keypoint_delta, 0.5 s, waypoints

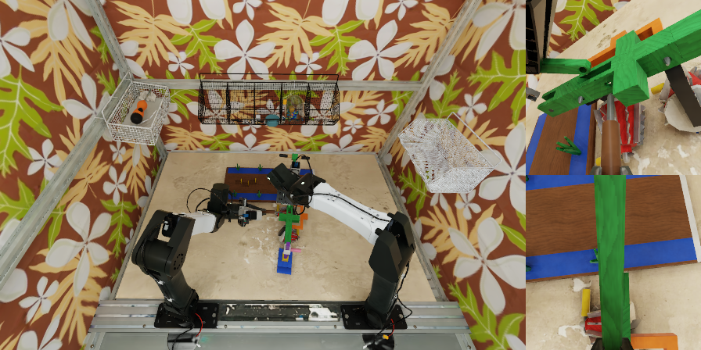R 111 704 481, 8 81 58, 99 1 -14, 9. L 7 759 436, 95 27 15, -4 59 -81, 12. Camera 874, 1 78 63, 100 -1 0

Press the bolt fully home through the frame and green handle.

R503505496510500498492499500 L500500502501492508500507488
